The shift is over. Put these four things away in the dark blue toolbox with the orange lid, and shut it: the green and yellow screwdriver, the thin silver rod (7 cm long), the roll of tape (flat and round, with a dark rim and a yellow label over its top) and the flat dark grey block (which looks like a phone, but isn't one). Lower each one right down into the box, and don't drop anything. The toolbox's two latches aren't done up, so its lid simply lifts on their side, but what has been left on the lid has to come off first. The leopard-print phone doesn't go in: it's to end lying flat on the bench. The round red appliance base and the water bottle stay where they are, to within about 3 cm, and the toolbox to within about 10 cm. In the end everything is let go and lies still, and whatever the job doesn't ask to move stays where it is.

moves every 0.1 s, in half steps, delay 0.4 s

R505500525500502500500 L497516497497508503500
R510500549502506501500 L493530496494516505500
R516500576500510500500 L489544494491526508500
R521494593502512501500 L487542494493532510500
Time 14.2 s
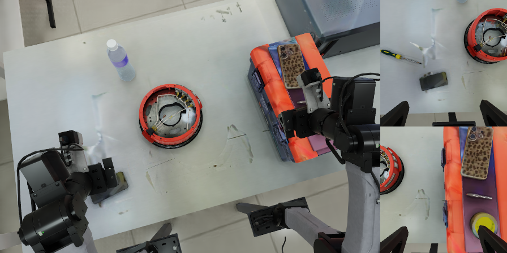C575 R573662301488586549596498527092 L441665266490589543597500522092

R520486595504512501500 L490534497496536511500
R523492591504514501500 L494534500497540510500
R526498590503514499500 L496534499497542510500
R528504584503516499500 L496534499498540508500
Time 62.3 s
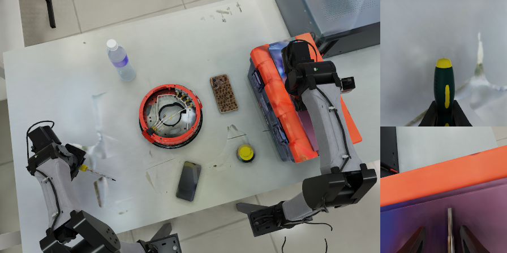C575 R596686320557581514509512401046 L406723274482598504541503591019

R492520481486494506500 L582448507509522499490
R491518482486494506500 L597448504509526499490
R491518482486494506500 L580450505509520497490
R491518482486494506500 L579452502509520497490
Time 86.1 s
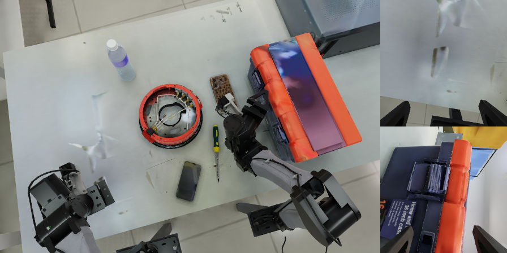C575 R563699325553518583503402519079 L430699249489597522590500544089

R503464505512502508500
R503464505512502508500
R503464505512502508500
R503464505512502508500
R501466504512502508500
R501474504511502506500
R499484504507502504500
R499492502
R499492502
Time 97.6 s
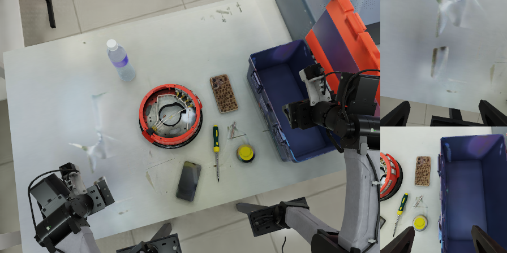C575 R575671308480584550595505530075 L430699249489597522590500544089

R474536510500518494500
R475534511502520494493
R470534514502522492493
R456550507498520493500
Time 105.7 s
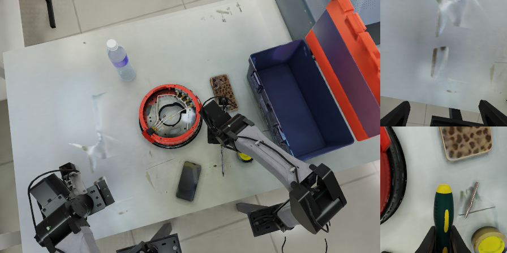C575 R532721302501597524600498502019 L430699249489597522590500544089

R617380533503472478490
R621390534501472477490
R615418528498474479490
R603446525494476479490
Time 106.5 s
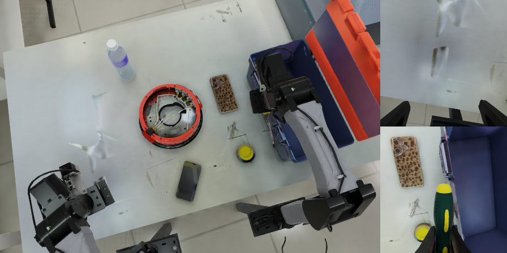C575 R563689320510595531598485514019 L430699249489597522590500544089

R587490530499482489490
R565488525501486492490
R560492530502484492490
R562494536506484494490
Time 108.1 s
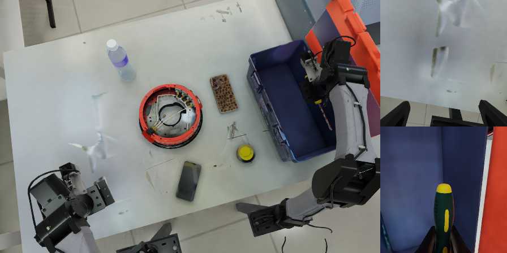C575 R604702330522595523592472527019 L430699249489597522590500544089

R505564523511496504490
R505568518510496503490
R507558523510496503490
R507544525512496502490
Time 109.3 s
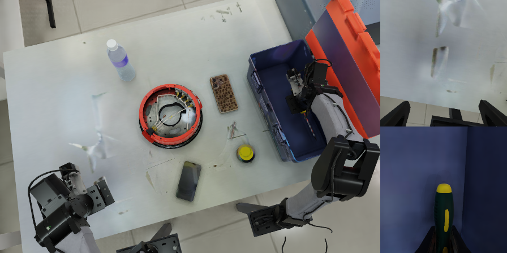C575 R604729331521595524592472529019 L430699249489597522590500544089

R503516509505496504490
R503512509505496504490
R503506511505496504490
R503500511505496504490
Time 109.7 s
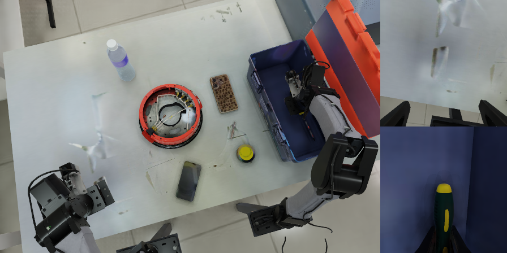C575 R604732331521595525592472529019 L430699249489597522590500544089

R503500509505496504490
R503500509503496503490
R504500508503496503490
R504500508503496503490
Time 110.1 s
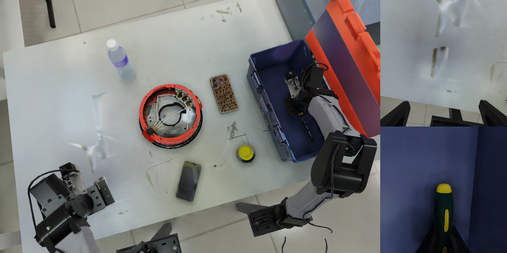C575 R604734331521595525592472529019 L430699249489597522590500544089

R504500508503496503490
R504500508503496503490
R504500508503496503490
R502500507503496503490
R502500507
R501500504
R499500504
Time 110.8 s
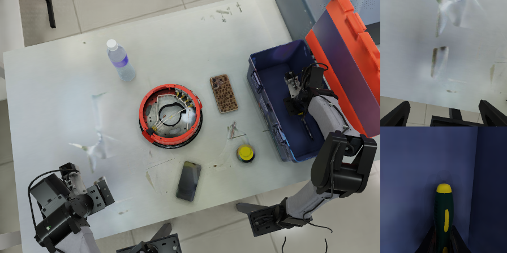C575 R604734331521594525592472529019 L430699249489597522590500544089

R499500504
hold
hold
hold
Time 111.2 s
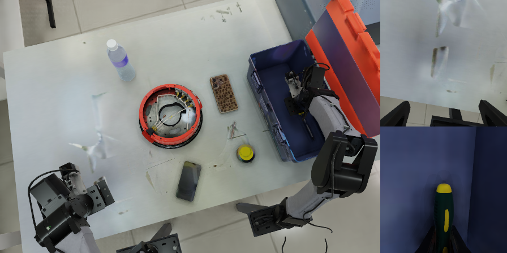C575 R605734332520594526592472529019 L430699249489597522590500544089

R499500502501498503518
R501500503502498501518
R499500502500500500515
R489504496
R489504494
R491504495
R491472495
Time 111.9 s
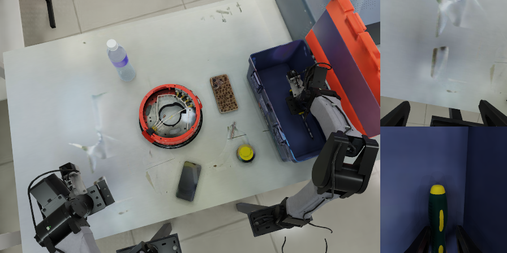C575 R606734333521594528591471529035 L430699249489597522590500544089

R491438495
R489390496
R492348499
R491322495
R489360482
R486368470
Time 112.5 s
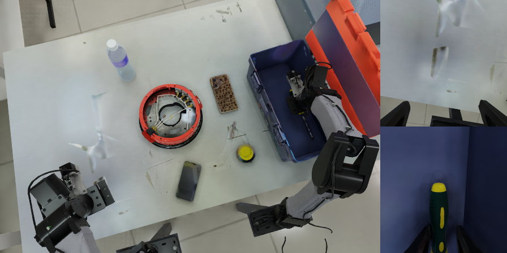C575 R606732332520594526591472529035 L430699249489597522590500544089

R462384442496504507506
R439374428501510509506
R421386418508514509517
R412396420510516509514
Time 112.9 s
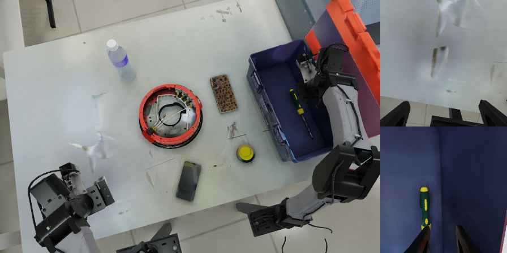C575 R607711337521593531591470528035 L430699249489597522590500544089

R420418422510518509507
R446452432501516509500
R447470429498518508514
R442474425498520508514
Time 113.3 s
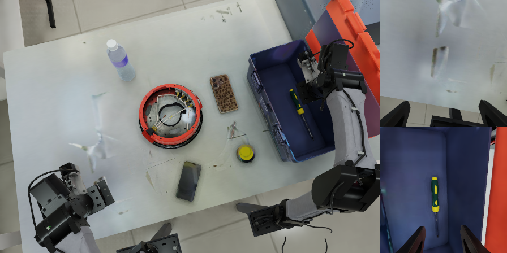C575 R599697330519593532592472526051 L430699249489597522590500544089

R427468418499520508507
R449464429501518504500
R455470431501520503514
R453484429499522502514
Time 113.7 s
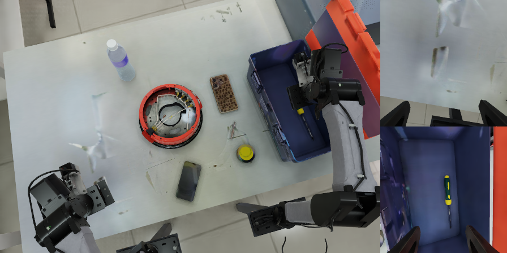C575 R589690324516593534595476521064 L430699249489597522590500544089

R437492421499522504507
R454488435499518502500
R459490437502522501511
R459498437502524501511
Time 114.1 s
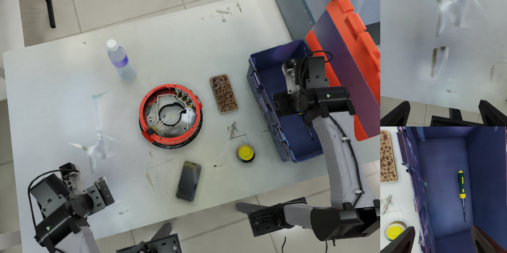C575 R578688317513593535597481517078 L430699249489597522590500544089

R445506428500524500506
R463500440502522501500
R468500444502524501500
R468504442504524499500
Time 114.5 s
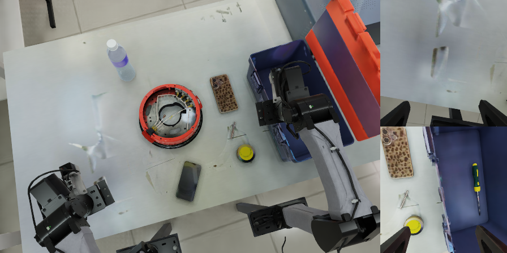C575 R568689310511594533598484512089 L430699249489597522590500544089

R454508435504524499500
R469502446504520499500
R472502449508524501500
R470506449508526501500
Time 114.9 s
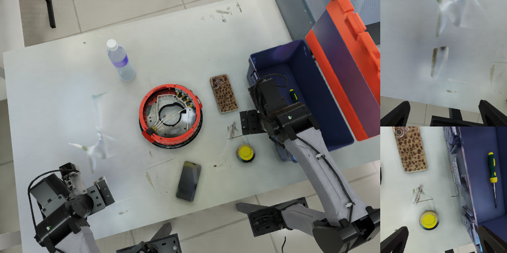C575 R557693304510594532599487507091 L430699249489597522590500544089

R457512442508524501500
R469502459510522501500
R472506464510524501500
R466512462510524501500
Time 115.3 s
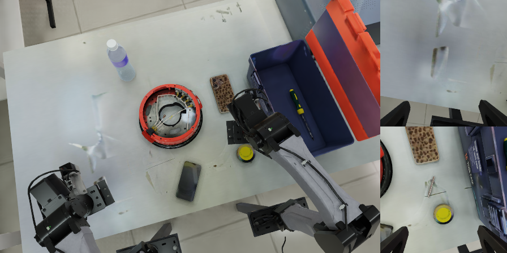C575 R548697296510595530599489502091 L430699249489597522590500544089

R451522455510522501500
R467518466508520501500
R467522471508524501500
R464522468510524501500
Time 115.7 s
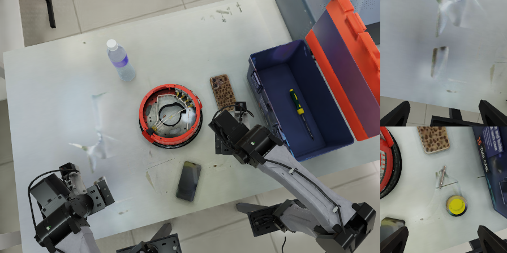C575 R539700289509595530600492496091 L430699249489597522590500544089

R449528456510522501500
R465522466511520499500
R467520471511522499500
R465522472512522502500
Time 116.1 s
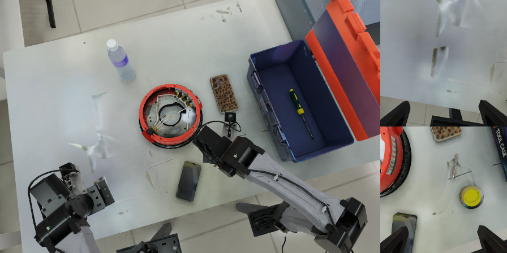C575 R530704283508595530599495491091 L430699249489597522590500544089

R453528462512522502500
R465518472510518501500
R464518474511518499500
R461514477512518502500
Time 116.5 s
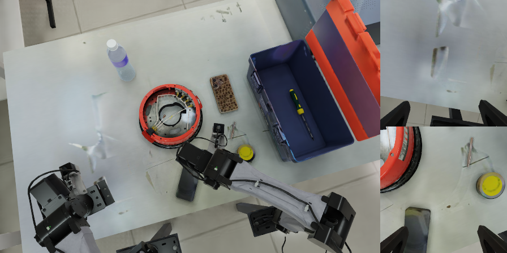C575 R521709277507595531599498485091 L430699249489597522590500544089

R452514472512514502500
R458504480512512502500
R466498487512510502500
R473496492512510502500
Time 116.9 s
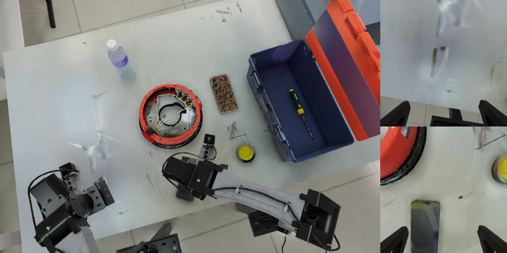C575 R513715270508595530598498480091 L430699249489597522590500544089

R478498491513506500500
R482496492511506499500
R484494497511504499500
R487490500511504499500
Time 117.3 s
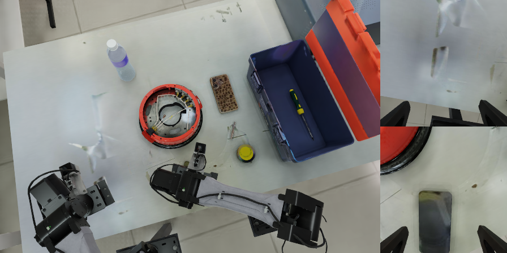C575 R507720266508595530597499477091 L430699249489597522590500544089

R490490499511504499500
R492492499511504497500
R492496498511502497500
R494494500511502497500
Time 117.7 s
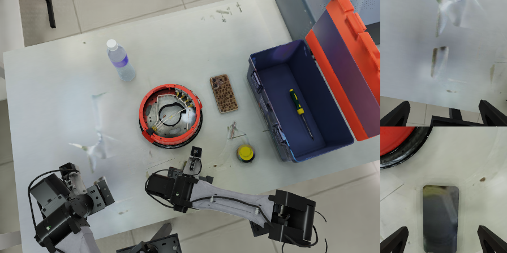C575 R503723263508595530597500475091 L430699249489597522590500544089

R497488503511502497500
R501486504511502497500
R503484505509502497500
R503484505510502495500
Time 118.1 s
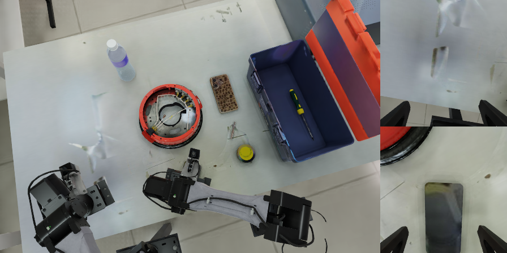C575 R502724262508595531597500475091 L430699249489597522590500544089

R505484506510502495500
R505484506510502495500
R505482504510502495500
R505482504510502495500
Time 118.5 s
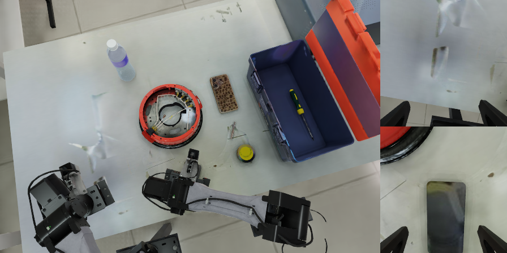C575 R501725262507595531597501475091 L430699249489597522590500544089

R505482504510502495500
R505482506510502495500
R505482506510502495500
R510486503508502494500
R514490502506502494500
R515490500506502494500
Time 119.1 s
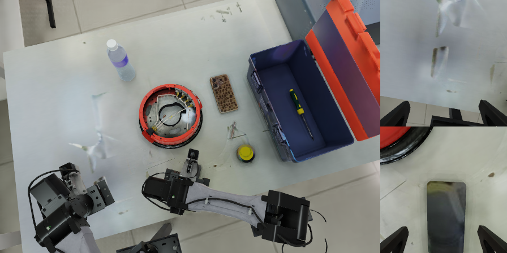C575 R501725262507595531597501475091 L430699249489597522590500544089

R515490500506502494500
R516508497506502494500
R516526495506500494500
R516526495506500494500
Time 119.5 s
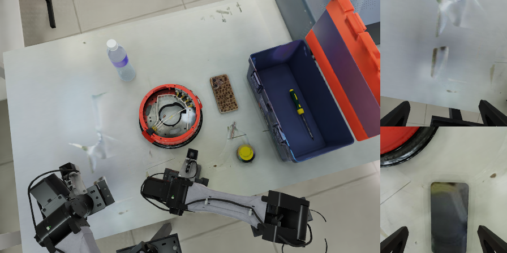C575 R500724263506594532597502474091 L430699249489597522590500544089

R518534495505500491500
R513532498506502494500
R513534498506502494500
R516528497506502494500
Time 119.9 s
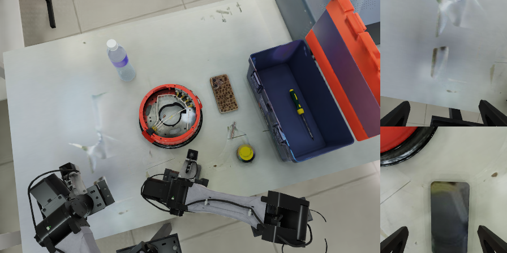C575 R500725262506594533597503474091 L430699249489597522590500544089

R515522499506500494500
R515520500506500495500
R515520500506500494500
R515520500506500494500
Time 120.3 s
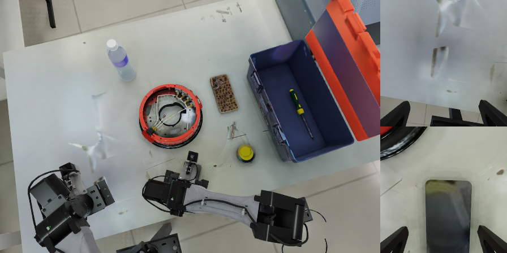C575 R500730262507594532597502474091 L430699249489597522590500544089

R516520501504500493500
R517518499504500493500
R517514499504500493500
R517510499504500493500
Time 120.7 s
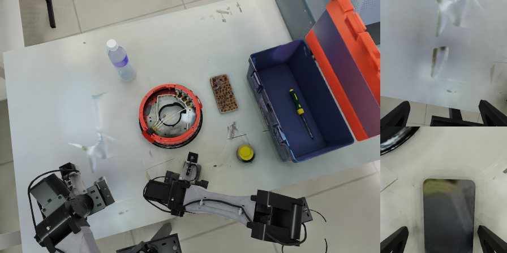C575 R500733262507594533597502474091 L430699249489597522590500544089

R519506500504500493500
R519506500505500491500
R521506498505500491500
R521504498505500491500
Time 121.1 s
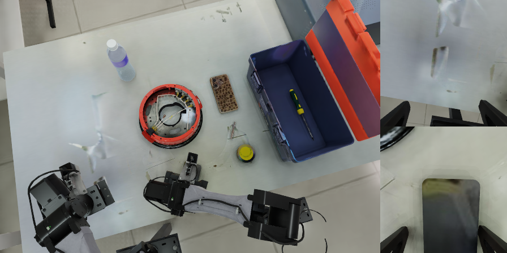C575 R500735262506594533596503474091 L430699249489597522590500544089

R519504500505500491500
R519504500505500491500
R519504500505500491500
R519504500505500491500
R519502500505500491500
R519502500504500493500
R518502497502502492500
R517502499502502494500
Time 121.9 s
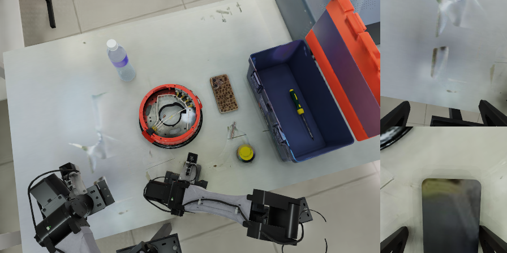C575 R500735262506594533597503474091 L430699249489597522590500544089

R515500499
R515500499
R515500499
R515500499
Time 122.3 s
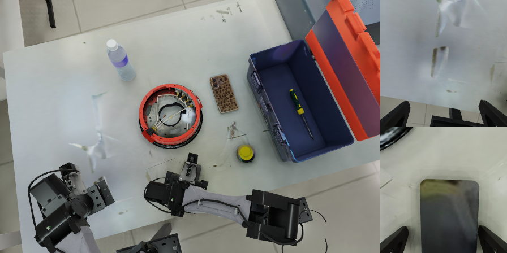C575 R500736262507594534597502474091 L430699249489597522590500544089

R515500499
R513502498
R511502497
R511500497
R511500497
R509500497
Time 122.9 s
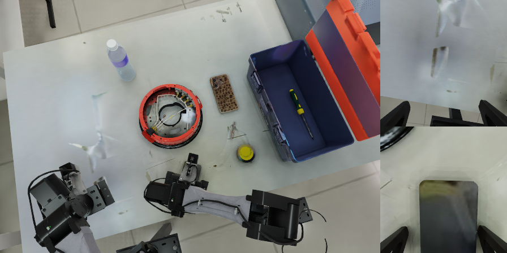C575 R501736262508593535597502474091 L430699249489597522590500544089

R509500497
R509500497
R509500497
R509500497
R509500497
R509500497
R506500495
R503500497
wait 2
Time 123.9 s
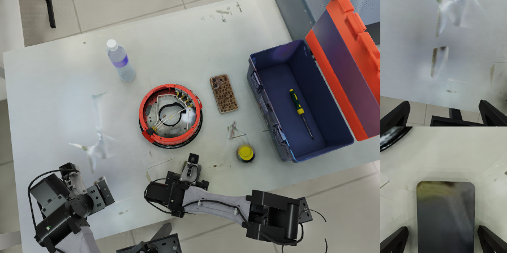C575 R502736262509593536596501474091 L430699249489597522590500544089

R503500497
R503500497
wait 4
R503500497498500499460
R501500498498500499460
R501500498498498499460
R499500497498498499460
R499500497498498499460
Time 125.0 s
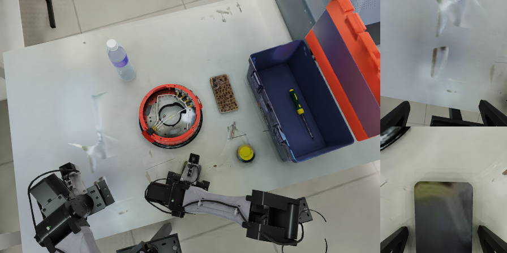C575 R502736262509593536596501473082 L430699249489597522590500544089

R499500497498498499460
R501470498
R503438499
R531410522498490499490
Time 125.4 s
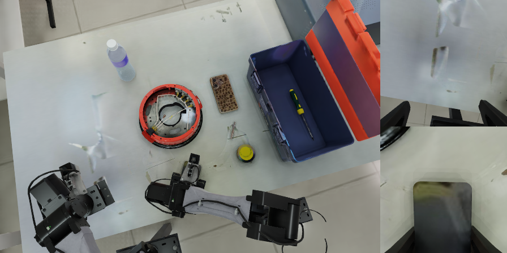C575 R502736262509593536596501473064 L430699249489597522590500544089

R547382551500484506490
R561370578502478513490
R582382591504476508490
R578410579504472501490
R563430564503470499490
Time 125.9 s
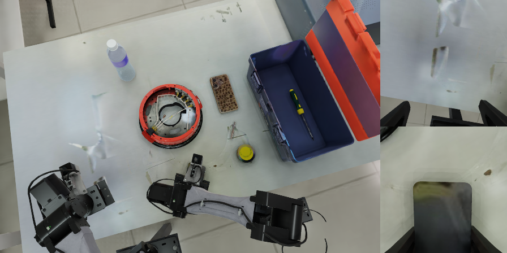C575 R507732261513594533597496475064 L430699249489597522590500544089

R551438558504470501490
R530448545505474504490
R528444549506476506490
R531442554506476508490
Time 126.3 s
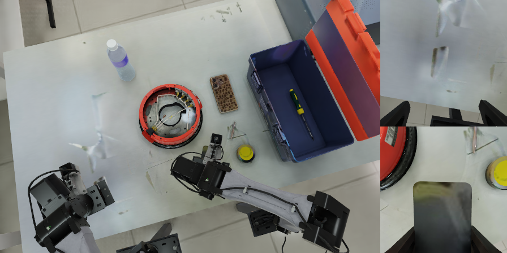C575 R521716274508594533598499479064 L430699249489597522590500544089

R542434566508478509490
R528438557510480509490
R524434558512478510490
R522430564513476511490
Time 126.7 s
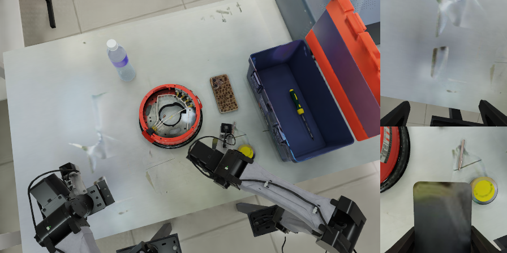C575 R529711279507595531599497488064 L430699249489597522590500544089

R530418577515478513490
R517418573519480514490
R514416574520478515490
R519418578519476514490
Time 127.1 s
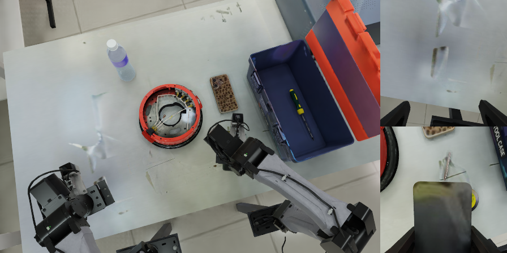C575 R539708285507596528600494494064 L430699249489597522590500544089

R531412588519476514490
R519420579521478513490
R514428580520476510490
R516436587518474508490
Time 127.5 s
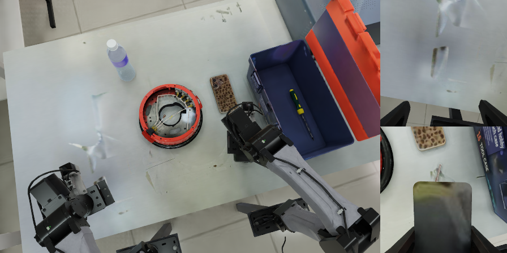C575 R546703291505596527600495499064 L430699249489597522590500544089

R527434601518476508490
R519438592521480507490
R519444592521478507490
R522448597519476506490
